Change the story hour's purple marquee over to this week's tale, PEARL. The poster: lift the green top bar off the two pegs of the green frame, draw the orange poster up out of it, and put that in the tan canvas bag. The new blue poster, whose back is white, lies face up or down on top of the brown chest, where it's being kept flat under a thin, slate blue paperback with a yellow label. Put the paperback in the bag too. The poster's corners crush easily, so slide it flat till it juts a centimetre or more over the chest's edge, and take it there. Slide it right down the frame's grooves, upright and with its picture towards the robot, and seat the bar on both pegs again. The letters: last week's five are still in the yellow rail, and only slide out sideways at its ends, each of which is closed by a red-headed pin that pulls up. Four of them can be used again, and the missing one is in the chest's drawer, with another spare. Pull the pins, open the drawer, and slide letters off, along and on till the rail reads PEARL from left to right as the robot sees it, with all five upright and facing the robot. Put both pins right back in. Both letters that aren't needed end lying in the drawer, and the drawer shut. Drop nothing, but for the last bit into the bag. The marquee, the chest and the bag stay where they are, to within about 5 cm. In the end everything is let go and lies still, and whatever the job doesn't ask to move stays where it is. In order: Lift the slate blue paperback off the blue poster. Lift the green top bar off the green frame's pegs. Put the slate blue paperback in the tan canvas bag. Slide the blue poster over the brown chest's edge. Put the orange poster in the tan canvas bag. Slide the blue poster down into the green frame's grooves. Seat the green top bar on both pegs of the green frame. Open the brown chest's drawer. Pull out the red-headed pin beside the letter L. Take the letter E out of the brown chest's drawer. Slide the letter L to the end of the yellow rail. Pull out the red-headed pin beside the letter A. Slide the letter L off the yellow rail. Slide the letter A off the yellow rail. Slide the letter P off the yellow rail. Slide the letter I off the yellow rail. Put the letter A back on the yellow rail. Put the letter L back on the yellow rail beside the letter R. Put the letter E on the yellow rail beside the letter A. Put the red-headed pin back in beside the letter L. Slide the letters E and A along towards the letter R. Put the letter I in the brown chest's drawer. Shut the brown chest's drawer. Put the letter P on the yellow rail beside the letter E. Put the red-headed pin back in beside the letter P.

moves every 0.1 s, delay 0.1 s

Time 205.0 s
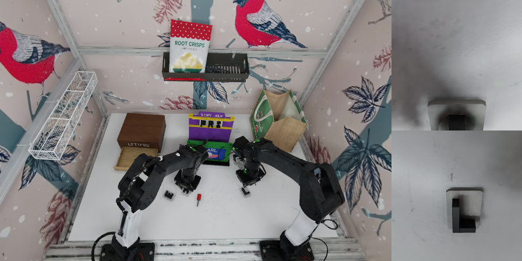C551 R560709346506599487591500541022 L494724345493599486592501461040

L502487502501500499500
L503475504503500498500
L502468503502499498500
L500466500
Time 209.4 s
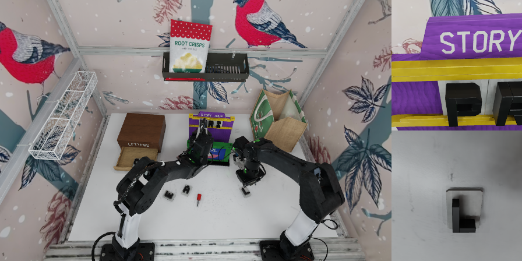C551 R560709346506599487591500541022 L509682403503521598600504497040

L499483502506500495500
L499483502506500495500
L499483502506500495500
L499483502506500495500
L499485502505500496500
L498488501504500497500
L499491500503500498500
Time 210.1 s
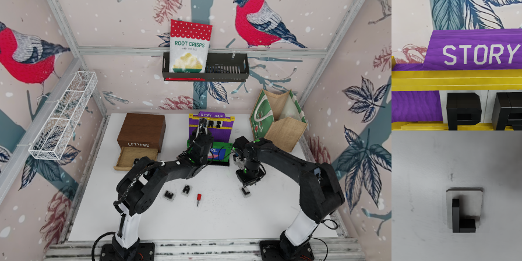C551 R560709346506599487591500541022 L509680404503518598600501497040

L499494499
L499496499
L499498499
hold
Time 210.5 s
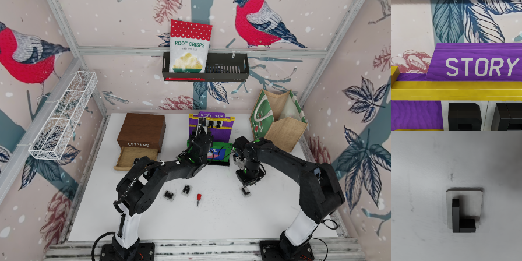C551 R560709346506599487591500541022 L509678404503516599600500497040

hold
hold
hold
hold
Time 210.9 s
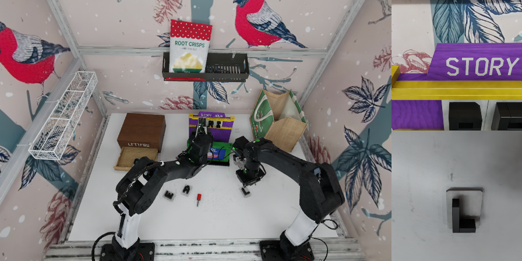C551 R560709346506599487591500541022 L509678404503515599600500497040

hold
L500502500
L500503500
L501503502
L503504503
L503505505499501500500
L504505507
L504506510
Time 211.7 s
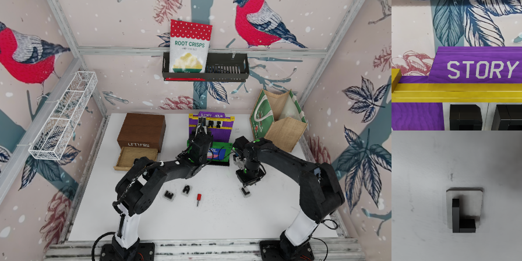C551 R560709346506599487591500541022 L509678404504515599600500496040

L505506511
L506506512
L507509513
L507512513
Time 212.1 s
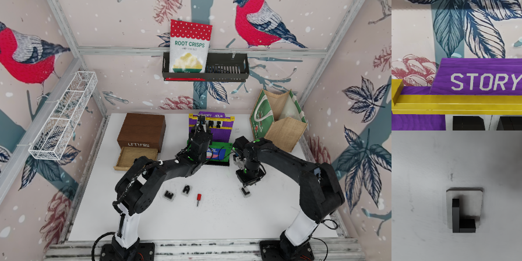C551 R560709346506599487591500541022 L509676406504514599600498496040

L506514513498501502500
L503509509
L501504505499500501500
L501503503
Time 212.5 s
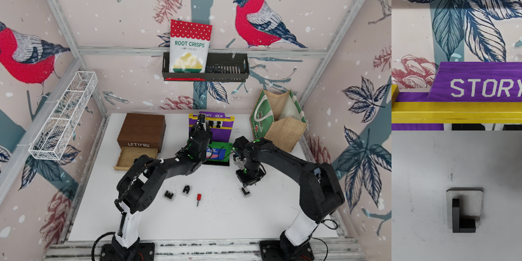C551 R560709346506599487591500541022 L509677408504515599600499496040

L500503504
L496503504
L492503504
L489504504500499500500
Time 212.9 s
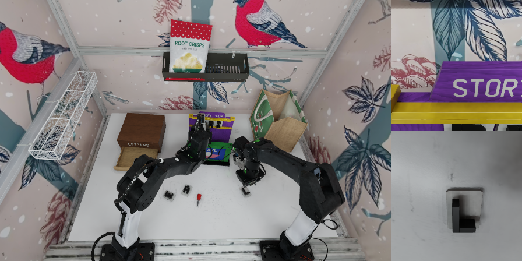C551 R560709346506599487591500541022 L508677409504515599600499496040

L487504503
L487501502501498500500
L488496502
L488493502502498498500
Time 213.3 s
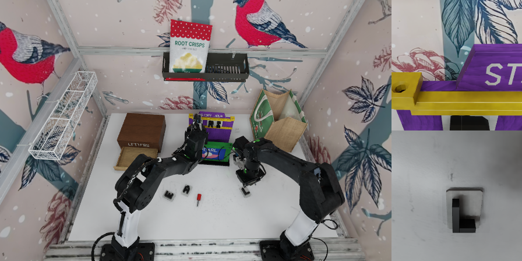C551 R560709346506599487591500541022 L503680409502518598600501498040

L488493502502499498500
L488494502502499498500
L489495501
L492496501
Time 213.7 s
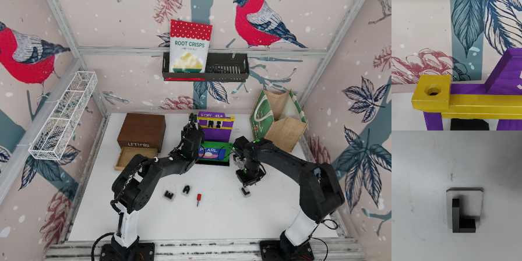C551 R560709346506599487591500541022 L499680410500518598600501500040

L493495501502499498500
L494495501502499499500
L493495501502499499500
L494495501
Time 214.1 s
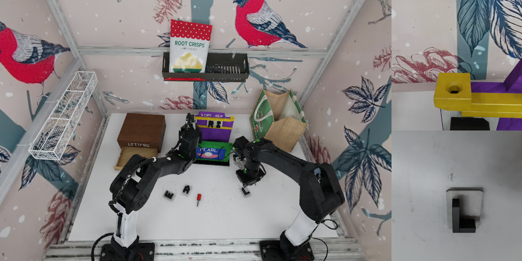C551 R560709346506599487591500541022 L496680410500518598600501500040

L497495501502499498500
L500495501503500498500
L501495501
L502496501
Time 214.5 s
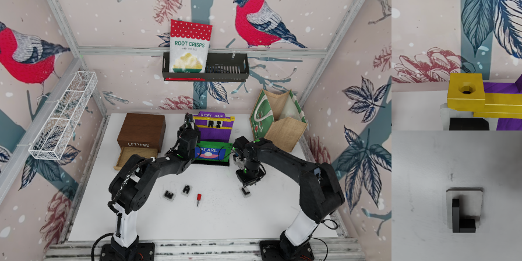C551 R560709346506599487591500541022 L495680410499518598600501501040

L502497501
L501498501
hold
hold
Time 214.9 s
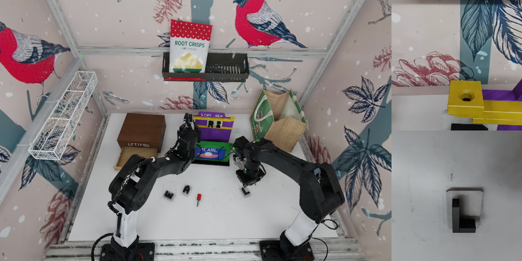C551 R560709346506599487591500541022 L495679410499515599600499501040

L501503500
L501504500
L501504500
L501504500
L501504500
L501504500
L500504500
L500504500
L500504500
L501503500499500501481
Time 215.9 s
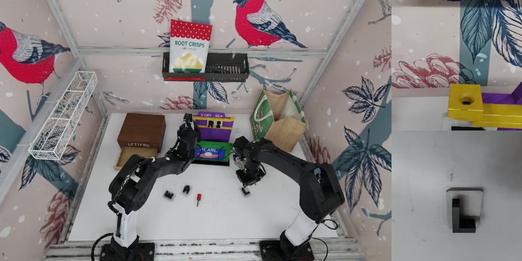C551 R560709346506599487591500541022 L495678410499515599600499501040

L501503500499500501481
L500503501499500501489
L500503501
L500503501
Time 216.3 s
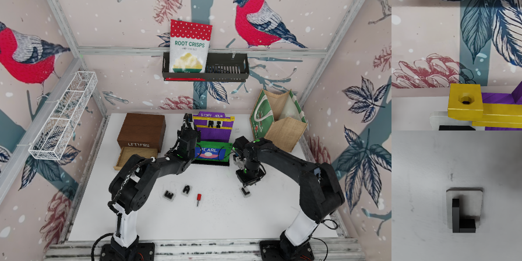C551 R560709346506599487591500541022 L495678410499515599600499501025

L500503500
L496503501499498501507
L492502501499497501500
L488502501499496500500
L485502501499496500500
L482502501499496500490
L481502500499497500490
L479502499498497501490
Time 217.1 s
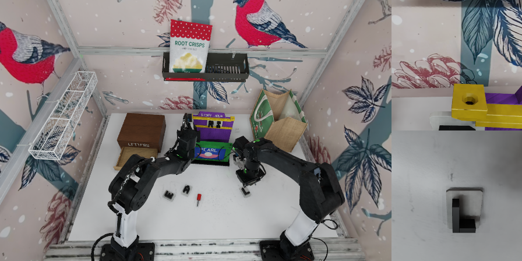C551 R560709346506599487591500541022 L494678410499514599600499501024

L477502499498497501490
L476502498498497501490
L480502497498498501490
L485501497498498501490
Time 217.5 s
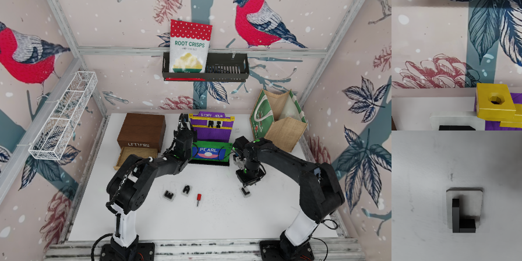C551 R560709346506599487591500541022 L490679410498514599600498502024

L492499497
L496492497
L497488498
L497487498
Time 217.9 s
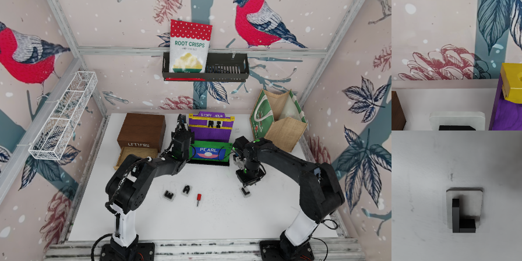C551 R560709346506599487591500541022 L487682410496518598600500504024

L497487498
L497487498
L498489499
L498494500
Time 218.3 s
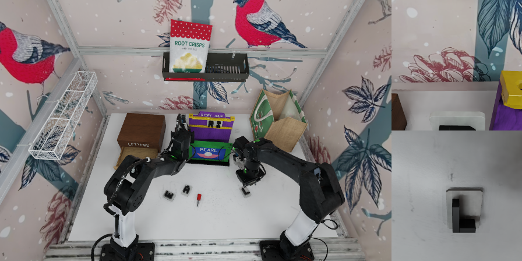C551 R560709346506599487591500541022 L487680409496517599600500504024

hold
hold
hold
hold
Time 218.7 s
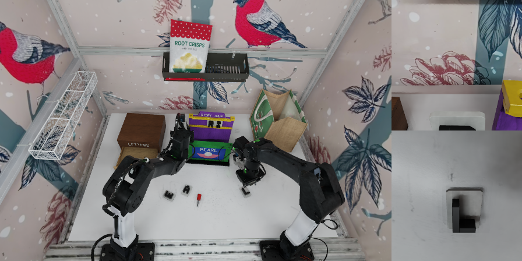C551 R560709346506599487591500541022 L487679409496516599600499504024

hold
R496496503506502501514 L496507487493501502490
R493492506512504501514 L491513473487503503490
R492490507514504502508 L490514469484503503490
R489485509518505502500 L490512466483504503490
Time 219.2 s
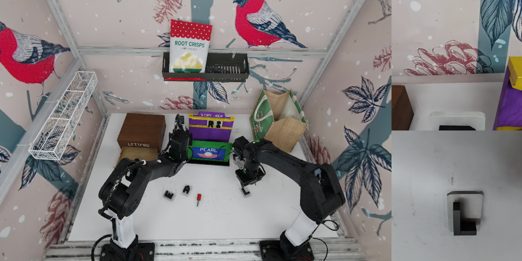C551 R559709347506599491592498540035 L485681405496523597600502503024

R488482512521506503500 L491518464480505503490
R489484512519506503500 L491525465480504504490
R489483514520507503500 L490527463478504504490
R488482516522507503500 L489528460477505504490
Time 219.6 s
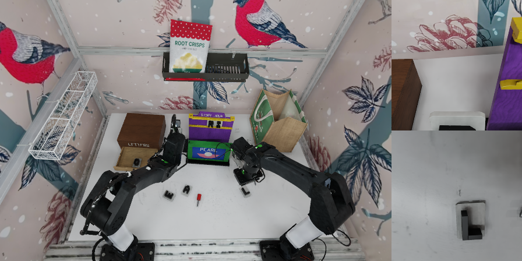C551 R556704349502600507593495536035 L481682395500536593600505499024

R489485514520507503500 L490525464479504504490
R489482515521507504500 L489525461478504504490
R488480518523508504500 L488526459477504504490
R490482516521507504500 L488525463479503504490
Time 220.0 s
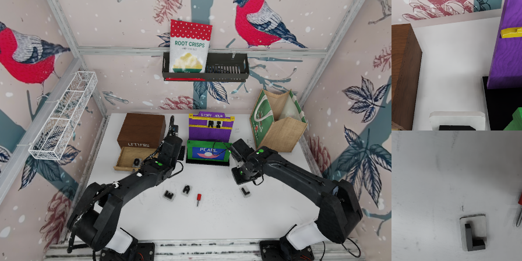C551 R552700351501597523595492531035 L479686384502553585599507493024

R487479518523508504500 L487522461478504504490
R487476520526509505500 L486521459476505505490
R485474522529509505500 L484523454474506506490
R485471524530510506500 L484522452473506506490
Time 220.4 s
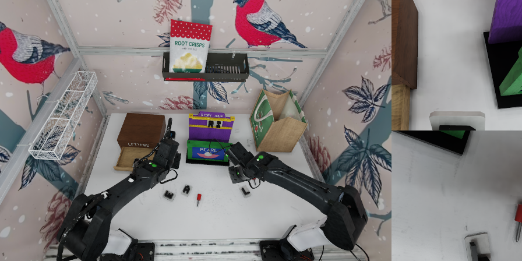C551 R548695354499591541596489526035 L475690373504568573599509487024

R489475522525509506500 L489517464479505504490
R489473524525509506500 L489517464478505505490
R488472524527509507500 L488516463477505505490
R490475520523508506500 L490510471482505504490
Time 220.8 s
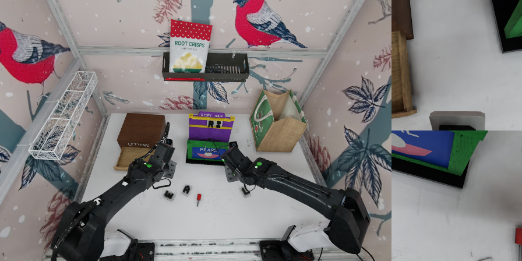C551 R544691358499581559597488519035 L471697361503583556598509481024

R488474522524508506500 L488510468481505504490
R487472526526509506500 L487512465478506505490
R484470531530509507500 L485515460474507506490
R483469535531510507500 L483518457472507506490
